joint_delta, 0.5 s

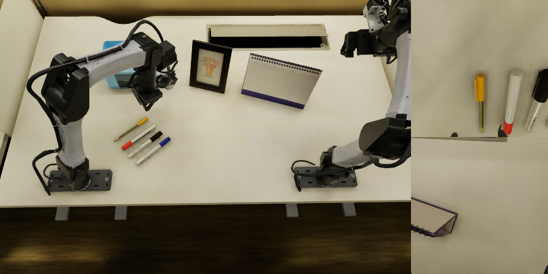R joints -12 78 99 -85 -5 -12, 277 -444 299, 46 -1 -89, 2 -100 2, 92. L joints -43 111 89 -81 -2 10, 232 193 88, -14 17 -98, -80 -60 0, 27. Camera -303 12 972, 42 -2 -91, -2 -100 1

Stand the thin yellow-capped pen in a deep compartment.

L498489365627491509501
